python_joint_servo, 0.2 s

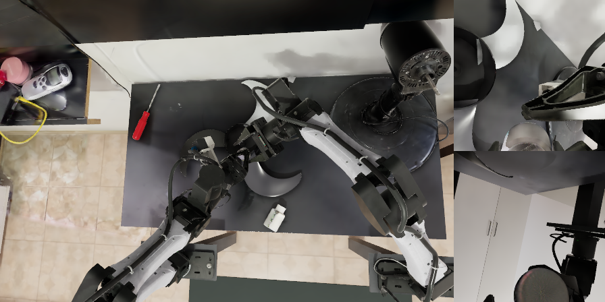R joints 39 137 106 -40 -60 100, 302 126 183, -42 78 -46, -81 -55 -20, 50. L joints -32 74 22 15 -2 -67, 292 132 177, 71 -39 -59, 26 -63 73, 33. Camera 147 0 1081, 17 18 -97, 3 -98 -18
right.servo_j([0.681, 2.392, 1.854, -0.692, -1.044, 1.747])
right.gripper.move(0.050)
left.servo_j([-0.566, 1.285, 0.392, 0.254, -0.037, -1.165])
left.gripper.move(0.033)

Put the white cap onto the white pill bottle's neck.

right.servo_j([0.680, 2.389, 1.810, -0.662, -1.023, 1.764])
right.gripper.move(0.045)
left.servo_j([-0.565, 1.286, 0.392, 0.254, -0.029, -1.163])
left.gripper.move(0.000)
